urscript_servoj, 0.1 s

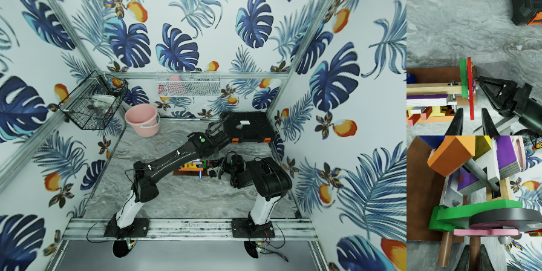R joints 13 107 25 59 -37 -83, 345 -118 55, 56 77 -32, 49 1 87, 12. L joints -52 131 136 -76 -22 -51, 323 -88 183, 47 -5 -88, -3 -100 3, 22. Camera -56 -61 808, 63 0 -78, 0 -100 0
servoj([0.2300, 1.8681, 0.4358, 1.0246, -0.6491, -1.4409]) # right
rq_move(222) # right
servoj([-0.9007, 2.2878, 2.3733, -1.3261, -0.3821, -0.8988]) # left
rq_move(194) # left

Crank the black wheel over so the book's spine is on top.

rq_move(255) # right
servoj([-0.9264, 2.2507, 2.2971, -1.3078, -0.4291, -0.9324]) # left
rq_move(183) # left
